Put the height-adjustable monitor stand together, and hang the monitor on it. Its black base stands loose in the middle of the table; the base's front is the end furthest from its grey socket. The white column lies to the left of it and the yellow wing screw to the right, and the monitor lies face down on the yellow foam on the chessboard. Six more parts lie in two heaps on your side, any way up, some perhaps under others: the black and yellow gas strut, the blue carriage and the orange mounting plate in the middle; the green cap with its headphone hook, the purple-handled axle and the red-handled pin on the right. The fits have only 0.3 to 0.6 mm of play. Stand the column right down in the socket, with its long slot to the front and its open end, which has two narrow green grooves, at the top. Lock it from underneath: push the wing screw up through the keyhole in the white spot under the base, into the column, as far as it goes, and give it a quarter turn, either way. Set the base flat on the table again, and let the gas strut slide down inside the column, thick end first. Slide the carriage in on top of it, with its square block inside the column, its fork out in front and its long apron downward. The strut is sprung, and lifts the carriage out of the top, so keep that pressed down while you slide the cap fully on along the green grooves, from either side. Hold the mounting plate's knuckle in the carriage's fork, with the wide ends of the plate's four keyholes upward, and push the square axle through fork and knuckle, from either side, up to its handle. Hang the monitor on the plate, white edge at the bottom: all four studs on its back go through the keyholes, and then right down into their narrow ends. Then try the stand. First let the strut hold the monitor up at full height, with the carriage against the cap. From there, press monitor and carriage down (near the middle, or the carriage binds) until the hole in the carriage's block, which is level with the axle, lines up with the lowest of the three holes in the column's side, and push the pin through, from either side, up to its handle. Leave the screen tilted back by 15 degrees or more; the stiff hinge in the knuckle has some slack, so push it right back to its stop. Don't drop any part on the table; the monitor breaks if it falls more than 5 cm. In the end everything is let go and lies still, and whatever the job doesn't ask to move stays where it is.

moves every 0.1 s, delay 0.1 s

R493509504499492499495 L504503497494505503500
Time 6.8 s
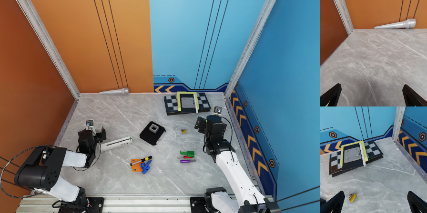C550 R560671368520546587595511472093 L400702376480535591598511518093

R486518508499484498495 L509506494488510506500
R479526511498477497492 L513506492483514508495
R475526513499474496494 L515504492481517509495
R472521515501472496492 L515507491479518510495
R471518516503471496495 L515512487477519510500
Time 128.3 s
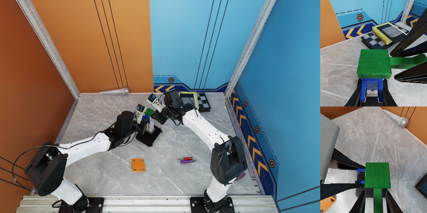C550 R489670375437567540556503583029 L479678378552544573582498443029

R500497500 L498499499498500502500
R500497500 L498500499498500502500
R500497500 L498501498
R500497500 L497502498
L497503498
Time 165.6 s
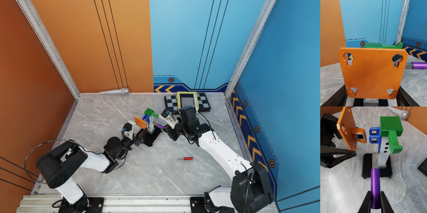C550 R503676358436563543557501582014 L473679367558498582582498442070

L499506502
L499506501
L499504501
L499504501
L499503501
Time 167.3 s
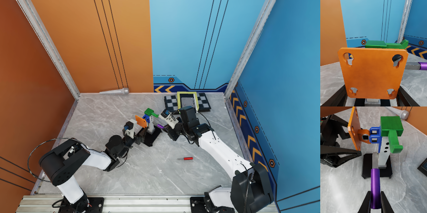C550 R503676358436563543557501582014 L474681370557500583582499443070

L504502505
L504502506
L504501506
L504499506
L504499506
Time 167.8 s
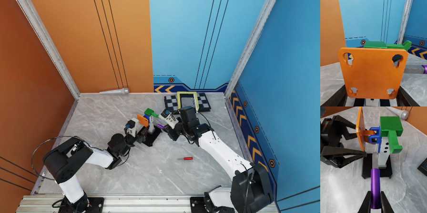C550 R503676358436563543557501582014 L476681372557500582582499443070

L502500504
L501502501
L500502500
L499502500
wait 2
R497500502500500501490
R493499504
R491499505
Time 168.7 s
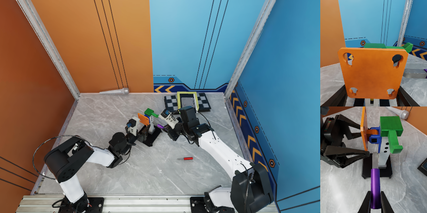C550 R503676358436563543557501582014 L477681373557500582582499443070

R489497507
R490492509502501502490
R490489512503501503490
R490486513504501503490
R492485512505501503490
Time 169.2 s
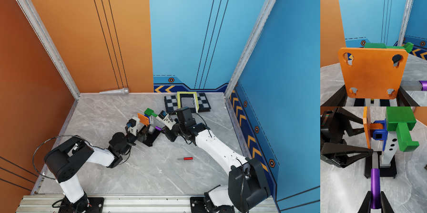C550 R501680357436566539555504583014 L476681373556500583583499444070

R493484510505501503490
R495485509505501503490
R495485508505501503490
R495485508504501502490
R496486508504501502490
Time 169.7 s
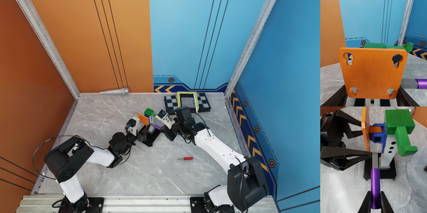C550 R500679359436565540555504583014 L476681374556500583583499444070

R496488507504501502490
R498494504
R500498502
hold
hold
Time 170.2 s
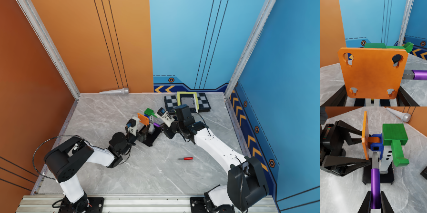C550 R498676360435562543556502583014 L476681374556500583583499444070

hold
R498500502
R496500504
R494499506
R493499507
R495499506
R494499505
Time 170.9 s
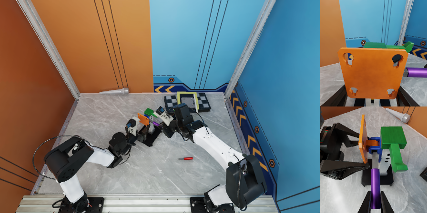C550 R497676362435562543556502583014 L476681373556500583583499444070

R493500505
R493500504
R493500505
R494501505
R494500505
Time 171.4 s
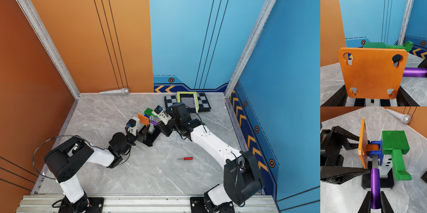C550 R495676363435562543556502583014 L476681373556501583583499444070

R494501505
R493500506
R494500506
R493500506
R493501506
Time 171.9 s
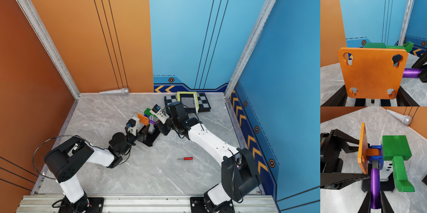C550 R492676365434562542556502583014 L476681374556500583583499444070

R494501506
R493500506
R493501505
R494501505
R496501504
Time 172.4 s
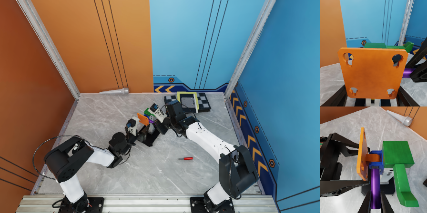C550 R490676366435562543556502583014 L476681374555500583583499445070

R497501503
R497501503
R500500500
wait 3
R499498501 L503500498500501500490
R498497501 L506500496500503500490
R497496502501499500490 L507500495500504500490
R496494503 L509500494500505500490
R495492504 L512500492500506500490
R495492504 L512500492500506500490
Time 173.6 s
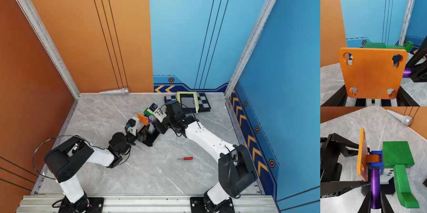C550 R489676366435563542556502583014 L476681374555500583583499445070

R494490505503498501490 L511500493500506500490
R493487505504498501490 L510500493500505500490
R493487505504498501490 L510500493500505500490
R491487507505498502490 L510500493500505500490
R489487508505498502490 L510500493500506500490
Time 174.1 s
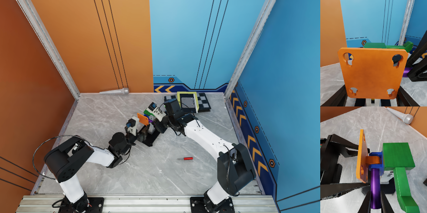C550 R489676367436565541556502583014 L476681374555500583583498445070

R489487508505498503490 L510500493501506500490
R489487508506498503490 L510500493501505501490
R490488507506498503490 L511500493501506501490
R490488508506498503490 L511500493501506501490
R490488507506498503490 L511500493501506501490
R490488507506498503490 L511500493501506501490
R490488507506498503490 L511500493501506501490
R490488507506498503490 L511500493501506501490
R490488507506498504490 L505500497501503501490
R490488507506498504490 L499500501500499500490
R490488507506498504490 L499500501500499500514
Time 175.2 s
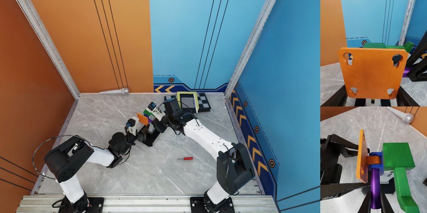C550 R489675367437566541556502583014 L476681374555500583583497445070

R490488507506498504490 L499500501
R490488507506498504490 L496499496501499500511
R492488506505498503490 L491499493
R493489505504498503490 L485509483497498503500
R494490504504498503490 L482516476494498505500
